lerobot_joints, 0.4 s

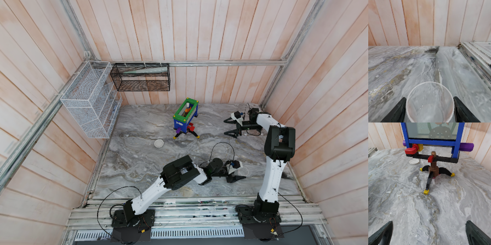R joints -8 129 99 -57 -72 -85, 452 -207 123, 15 94 -30, 99 -17 -3, 92. L joints -63 143 76 60 26 3, 204 -269 35, 1 -99 -12, -100 -1 1, 60. Camera -117 59 880, 63 -1 -78, -2 -100 0
{"right_j1.pos": -8.0, "right_j2.pos": 128.5, "right_j3.pos": 98.6, "right_j4.pos": -56.8, "right_j5.pos": -72.2, "right_j6.pos": -85.0, "right_grip.pos": 99, "left_j1.pos": -63.4, "left_j2.pos": 143.2, "left_j3.pos": 75.7, "left_j4.pos": 60.0, "left_j5.pos": 25.6, "left_j6.pos": 3.5, "left_grip.pos": 65}

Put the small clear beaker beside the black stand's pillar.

{"right_j1.pos": -8.0, "right_j2.pos": 128.5, "right_j3.pos": 98.6, "right_j4.pos": -56.8, "right_j5.pos": -72.2, "right_j6.pos": -85.0, "right_grip.pos": 100, "left_j1.pos": -63.3, "left_j2.pos": 143.3, "left_j3.pos": 75.9, "left_j4.pos": 59.9, "left_j5.pos": 25.7, "left_j6.pos": 3.6, "left_grip.pos": 64}
